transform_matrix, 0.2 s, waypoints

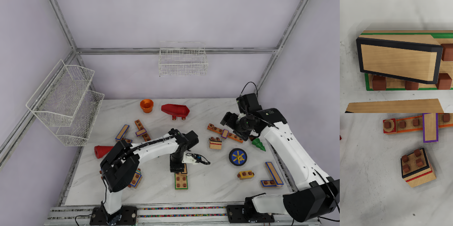R 312 -230 245, 45 11 -88, -49 -80 -35, 87. L 207 21 74, 0 1 -100, -100 -1 0, 63. Camera -127 62 878, 65 -1 -76, -2 -100 0
right matrix: 0.745 -0.489 0.453 0.312 -0.592 -0.799 0.110 -0.230 0.308 -0.350 -0.884 0.245; gripper: 0.087
left matrix: 0.008 -1.000 0.001 0.207 -1.000 -0.008 0.005 0.021 -0.005 -0.001 -1.000 0.074; gripper: 0.063

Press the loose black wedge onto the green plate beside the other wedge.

right matrix: 0.743 -0.484 0.463 0.312 -0.592 -0.797 0.117 -0.229 0.312 -0.361 -0.879 0.248; gripper: 0.088
left matrix: -0.001 -1.000 -0.004 0.204 -1.000 0.001 0.003 0.021 -0.003 0.004 -1.000 0.070; gripper: 0.022
